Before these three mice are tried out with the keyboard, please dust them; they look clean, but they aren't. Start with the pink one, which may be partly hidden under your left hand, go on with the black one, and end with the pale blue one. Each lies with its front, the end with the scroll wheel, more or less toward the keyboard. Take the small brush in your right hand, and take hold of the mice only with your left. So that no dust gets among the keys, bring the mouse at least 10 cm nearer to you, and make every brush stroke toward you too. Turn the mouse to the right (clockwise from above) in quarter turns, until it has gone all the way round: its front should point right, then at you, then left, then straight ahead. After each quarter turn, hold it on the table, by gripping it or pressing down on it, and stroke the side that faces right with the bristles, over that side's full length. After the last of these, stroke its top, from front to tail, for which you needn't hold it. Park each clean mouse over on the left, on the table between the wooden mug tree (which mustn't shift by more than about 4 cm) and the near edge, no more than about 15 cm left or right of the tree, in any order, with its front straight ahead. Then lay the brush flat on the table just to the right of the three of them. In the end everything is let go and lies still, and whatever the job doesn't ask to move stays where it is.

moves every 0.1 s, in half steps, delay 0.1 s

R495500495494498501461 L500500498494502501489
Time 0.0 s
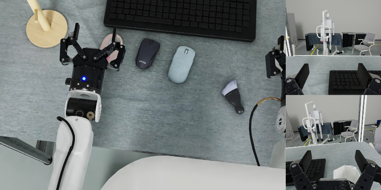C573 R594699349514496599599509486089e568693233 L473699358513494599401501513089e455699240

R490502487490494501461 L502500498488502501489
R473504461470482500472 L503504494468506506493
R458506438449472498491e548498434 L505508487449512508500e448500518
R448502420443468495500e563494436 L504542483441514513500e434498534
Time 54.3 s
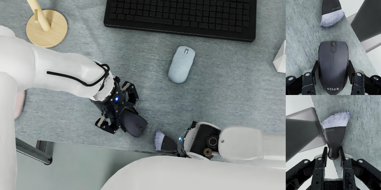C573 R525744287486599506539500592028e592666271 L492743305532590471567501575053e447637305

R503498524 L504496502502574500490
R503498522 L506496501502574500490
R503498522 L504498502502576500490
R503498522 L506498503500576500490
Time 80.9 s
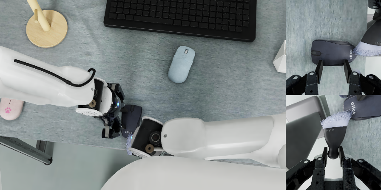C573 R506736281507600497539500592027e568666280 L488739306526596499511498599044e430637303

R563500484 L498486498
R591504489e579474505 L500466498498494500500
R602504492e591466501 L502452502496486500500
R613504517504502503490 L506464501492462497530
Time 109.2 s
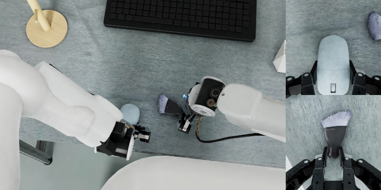C573 R528744311486599506537499593027e587662277 L491743304514591540405501530056e444648302

L501490508502570502490e535424522
L503492512504576502490
L501498508502574502490
L499498510502574504490
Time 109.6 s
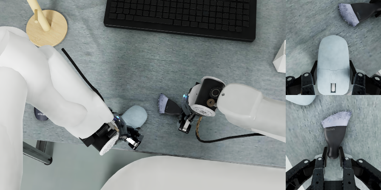C573 R528744311486599506537499593027e587662277 L492742305533590527434502575056e449636305

L499498510502574504490e496474502
L501498510502572502490e482486502
L497502510500568500490
L497504510502568502490
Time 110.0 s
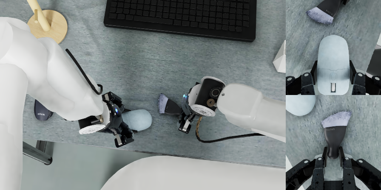C573 R528744311486599506537499593027e587663278 L493742305542590506484502599056e450632306

R494500501 L499506510502550502490e490506499
R490500501 L501506506502532500490e472516499
R484500502 L496508502500512498490
R484500502 L498508500
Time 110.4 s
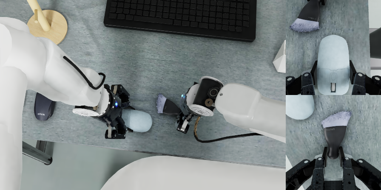C573 R526744312485599506537499593027e585663278 L493743306542591495511500599056e449633306

R488500499 L500506500e473516497
R494500501 L500506500e470518498
L498506500
hold
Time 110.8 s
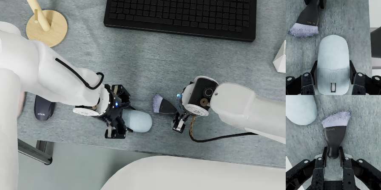C573 R524744312485599506537499593027e584663278 L493744306542591495511500599056e446635305

hold
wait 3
R489500493
R480500488 L498504498
R474500481 L498504498
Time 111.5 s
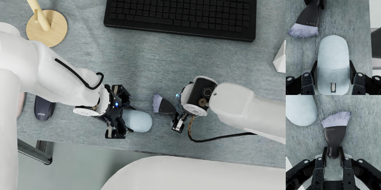C573 R522743311486599507538499592027e583663278 L493745306542590495511500599056e445635305

R474502481 L498504498
R487504477 L498504498e482510498
R501504474 L498504498e479512496
R513504460 L496504498
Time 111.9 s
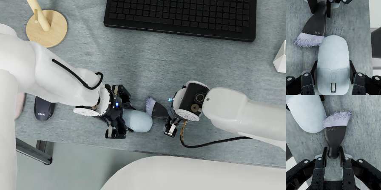C573 R519743309486599507538499592027e582664278 L493744306542590495511500599056e444636305

R514504448 L496504498
R508506445 L496504498
R504506449 L496504498
R500504446 L496504498
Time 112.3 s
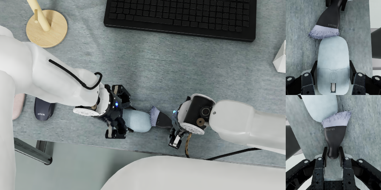C573 R522743300486599508539498592027e587666275 L493745306543590495511500599056e443636305

R493504440 L496504498
R486504447 L496504498
R480502454 L496504498
R478502464 L496504498e490508497
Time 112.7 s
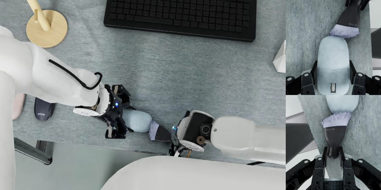C573 R520743291486599507538499592027e588668272 L493745306543590495511500599056e443637305

R476502469 L496504498e488508497
R491502473e500516484 L496504498
R503500477e512510482 L496504498
R522502485 L496500498500504502490
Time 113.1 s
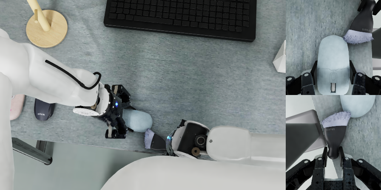C573 R519744286486599506537499593027e588670270 L493745306543590495511500599056e442637305

R531502490 L496498498500506502490
R530502494 L498490498500530502490
R526502499 L500480500500552500490
R515502508 L505482509502564500490
